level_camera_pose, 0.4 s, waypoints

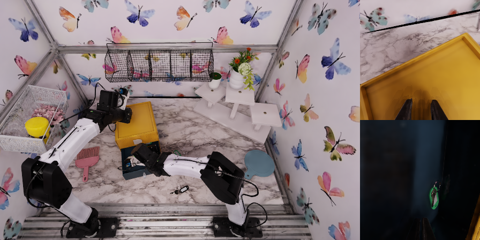R -152 785 424, -28 66 70, -17 -75 64, 2. L -252 657 565, 18 69 70, 97 1 -25, 21. Camera 893, 0 78 62, 100 0 0
R462696356472566570483425564002 L437664391518569570597501475021

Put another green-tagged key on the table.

R463696350471567569483426565002 L436671388516576563597500475020
